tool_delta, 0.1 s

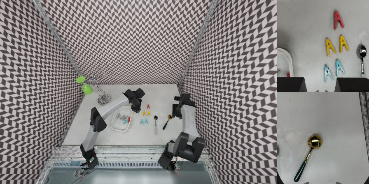R 299 745 341, 8 95 29, 98 -3 -18, 48. L -18 747 397, 22 96 19, 96 -17 -24, 11. Camera 881, -1 77 64, 100 2 0

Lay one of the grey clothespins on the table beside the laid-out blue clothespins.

R500500500500500500499 L491466487496491520498
